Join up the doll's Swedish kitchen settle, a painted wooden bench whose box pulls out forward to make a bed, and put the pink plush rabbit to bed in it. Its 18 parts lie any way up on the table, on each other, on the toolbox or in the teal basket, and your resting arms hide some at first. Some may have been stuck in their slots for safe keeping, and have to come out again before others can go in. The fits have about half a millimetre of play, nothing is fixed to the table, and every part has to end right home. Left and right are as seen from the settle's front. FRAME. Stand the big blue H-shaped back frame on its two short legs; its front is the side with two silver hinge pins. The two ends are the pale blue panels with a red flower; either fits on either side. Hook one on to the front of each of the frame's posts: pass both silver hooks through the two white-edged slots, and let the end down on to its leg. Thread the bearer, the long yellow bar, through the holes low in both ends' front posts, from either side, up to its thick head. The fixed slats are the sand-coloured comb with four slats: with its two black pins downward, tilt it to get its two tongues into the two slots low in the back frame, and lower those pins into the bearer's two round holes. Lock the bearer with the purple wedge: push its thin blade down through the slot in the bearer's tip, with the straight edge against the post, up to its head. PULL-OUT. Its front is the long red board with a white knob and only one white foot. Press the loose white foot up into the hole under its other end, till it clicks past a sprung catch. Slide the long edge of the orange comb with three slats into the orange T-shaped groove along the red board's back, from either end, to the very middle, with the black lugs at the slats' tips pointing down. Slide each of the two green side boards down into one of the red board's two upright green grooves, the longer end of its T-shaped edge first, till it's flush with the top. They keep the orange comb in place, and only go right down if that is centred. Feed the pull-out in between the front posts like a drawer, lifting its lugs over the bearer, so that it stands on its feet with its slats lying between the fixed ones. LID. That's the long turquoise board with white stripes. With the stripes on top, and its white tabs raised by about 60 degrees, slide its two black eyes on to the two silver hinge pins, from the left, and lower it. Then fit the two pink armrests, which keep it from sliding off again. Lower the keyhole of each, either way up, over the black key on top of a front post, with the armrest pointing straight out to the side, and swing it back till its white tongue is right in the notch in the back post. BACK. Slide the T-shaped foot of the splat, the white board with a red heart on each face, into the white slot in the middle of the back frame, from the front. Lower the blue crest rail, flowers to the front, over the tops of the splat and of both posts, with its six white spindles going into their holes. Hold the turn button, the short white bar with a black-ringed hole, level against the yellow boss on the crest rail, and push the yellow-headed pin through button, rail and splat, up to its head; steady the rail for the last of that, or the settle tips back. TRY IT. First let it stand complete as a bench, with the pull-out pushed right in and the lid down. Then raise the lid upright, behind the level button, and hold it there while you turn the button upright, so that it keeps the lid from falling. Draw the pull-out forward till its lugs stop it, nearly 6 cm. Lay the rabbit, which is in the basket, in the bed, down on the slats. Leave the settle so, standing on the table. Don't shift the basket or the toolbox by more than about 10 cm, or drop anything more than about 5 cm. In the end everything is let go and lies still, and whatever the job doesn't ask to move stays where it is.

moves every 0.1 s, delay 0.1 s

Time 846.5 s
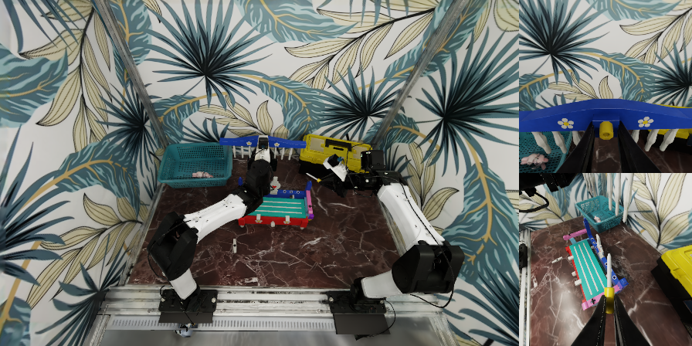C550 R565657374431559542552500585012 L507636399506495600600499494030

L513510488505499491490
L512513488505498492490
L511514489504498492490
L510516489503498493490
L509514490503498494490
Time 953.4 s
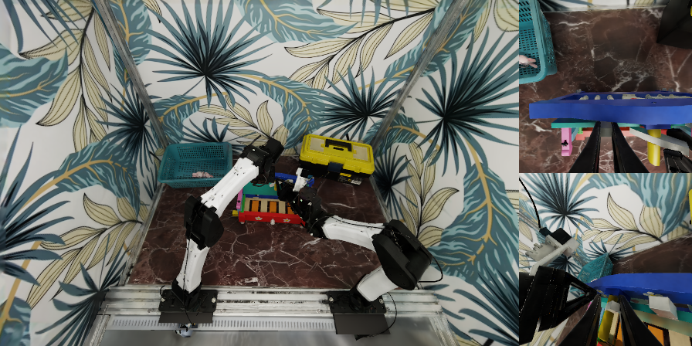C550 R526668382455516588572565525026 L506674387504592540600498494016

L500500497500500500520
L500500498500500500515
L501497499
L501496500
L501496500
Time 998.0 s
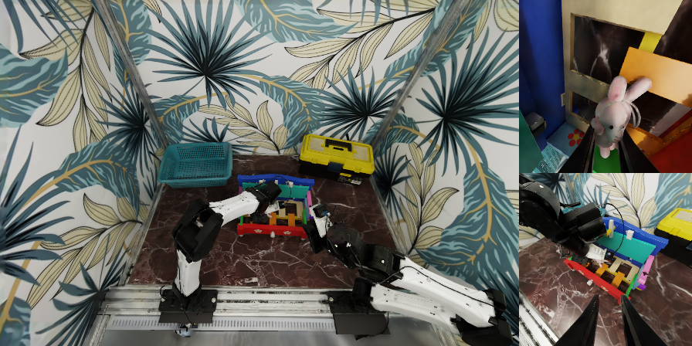C550 R546664333459552575588499548032 L500711369495594535521535409028

hold
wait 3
L500500500500500500521
L500499499500500500521
L499499498499500500513
L500502493497501500500
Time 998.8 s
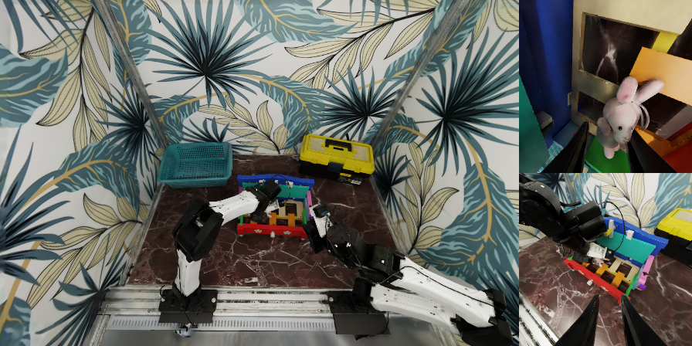C550 R546664333459552575588499548032 L500710371494592538521538410047

L501502492497501500500
L501501492497501500500
L502497490497501500500
L503492487497501500500
L503480483497501500500
L504469479497501500500
L505450474
L507433475
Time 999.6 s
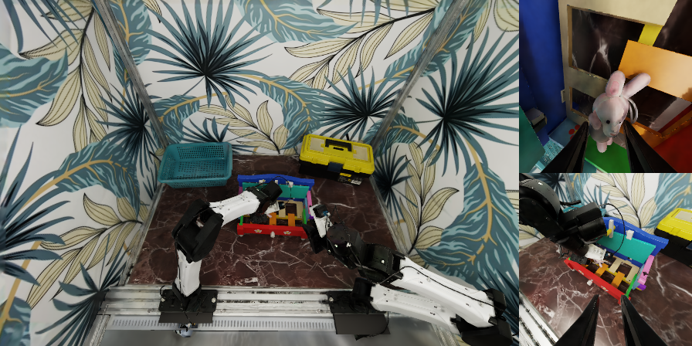C550 R546664333459552575588499548032 L499709368491594534519535408048

L504422474502498491500
L499422471501496488500
L491439473499494483500
L489455478498493480500
L489467481497493477500
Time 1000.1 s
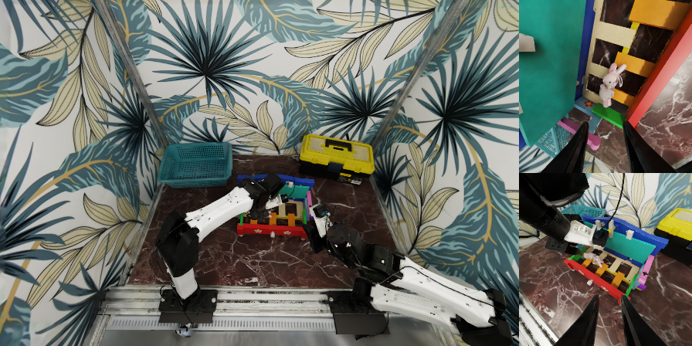C550 R546664333459552575588499548032 L501685361502593536525535410048

L488474484497493476500
L493473486498494474500
L498470488500495472500
L500468489501495471500
L501467489501495470500
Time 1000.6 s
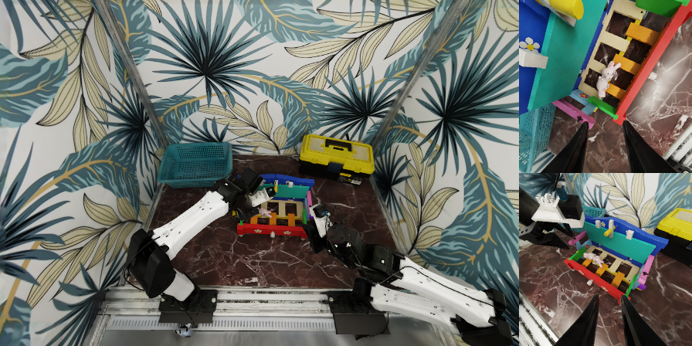C550 R546664333459552575588499548032 L494678356522592533541522412048

L502467489501496470500
L502467489501496470500
L502466489502496470500
L502466489502496470500
L505471491502498477500
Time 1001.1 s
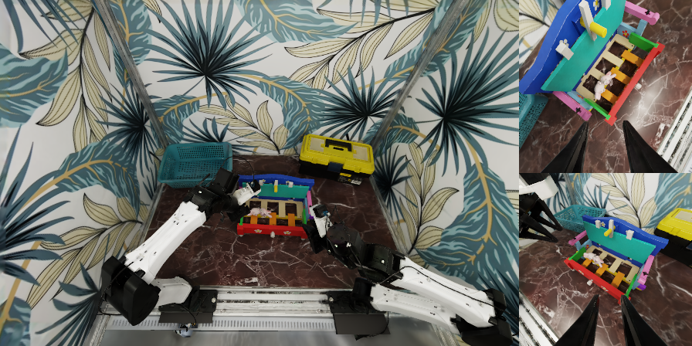C550 R546664333459552575588499548032 L490671353546581536554506416048

L508476494502501484500
L510482496503502490500
L507486497503502493500
L505487497503501494500
L505487497503501495500
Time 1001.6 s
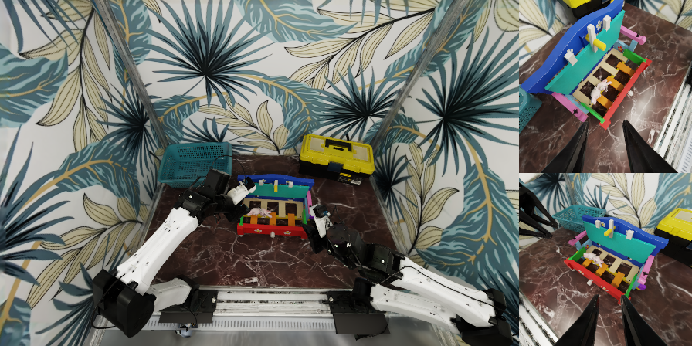C550 R546664333459552575588499548032 L490668352555575536556499417048

L503489497502501496500
L502492498502501497500
L502496499
L501498500
hold
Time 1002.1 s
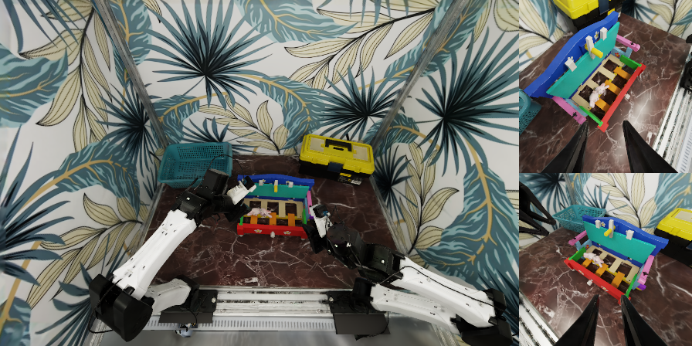C550 R546664333459552575588499548032 L491665351559572537555498417048

hold
hold
hold
hold
hold
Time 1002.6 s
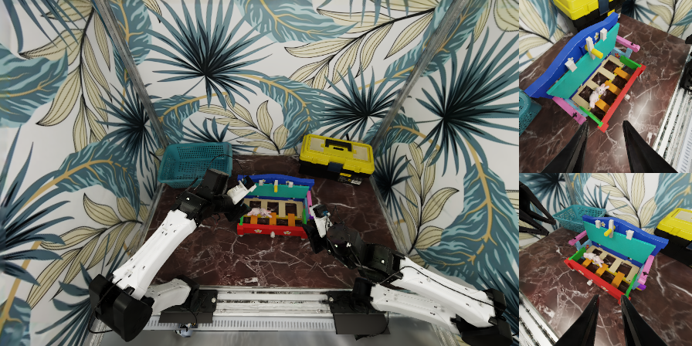C550 R546664333459552575588499548032 L491665351559571537555498417048

hold
hold
hold
hold
hold
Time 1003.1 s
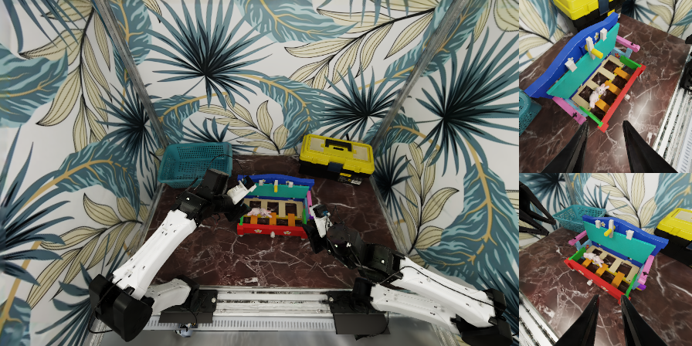C550 R546664333459552575588499548032 L491665351559571537555498417048

hold
hold
hold
hold
hold
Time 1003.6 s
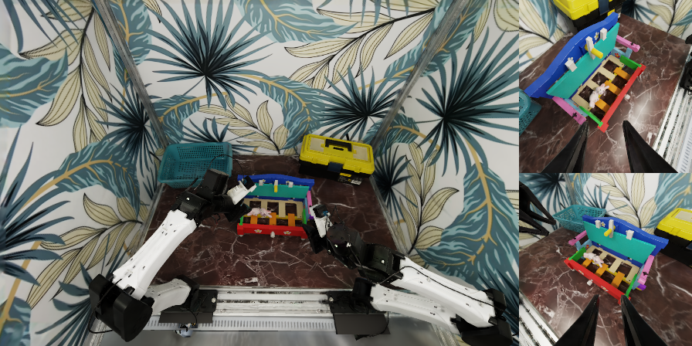C550 R546664333459552575588499548032 L491665351559571537555498417048

done
